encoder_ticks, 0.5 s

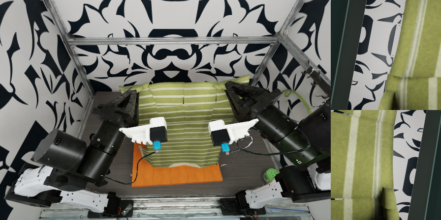R joints 89 79 137 -52 58 -110, 149 -89 632, 85 52 4, -17 21 96, 11. L joints -95 58 93 2 -67 119, 149 135 614, 90 -38 22, 16 -18 -97, 11. Camera -125 68 897, 62 -2 -78, -2 -100 1
3065,2952,3608,1452,2711,796,11,971,2709,3105,2072,1288,3401,11

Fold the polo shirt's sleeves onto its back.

3065,2946,3608,1482,2708,796,0,967,2715,3118,2039,1288,3411,0
